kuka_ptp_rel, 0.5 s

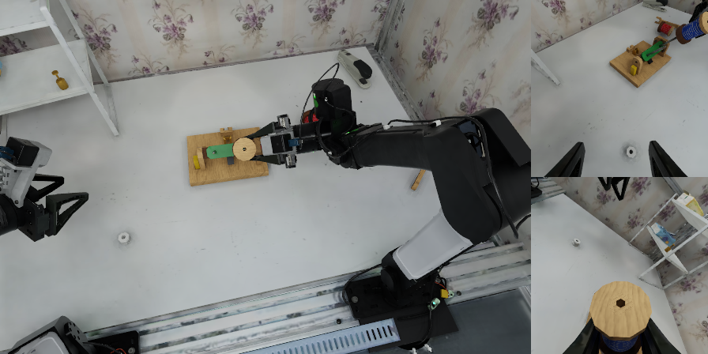R joints 16 89 40 22 -64 -64, 296 -64 169, 15 97 -20, 79 1 62, 36. L joints 21 55 47 -50 50 50, 245 259 206, 60 -60 -54, -71 -71 0, 60. Camera -115 -8 712, 52 -12 -84, -21 -98 0

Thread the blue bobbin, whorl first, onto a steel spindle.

R: PTP_REL {A1 0.03, A2 -0.15, A3 -0.22, A4 0.19, A5 0.07, A6 0.02}
R: GRIP(0.0)
L: GRIP(59.7)
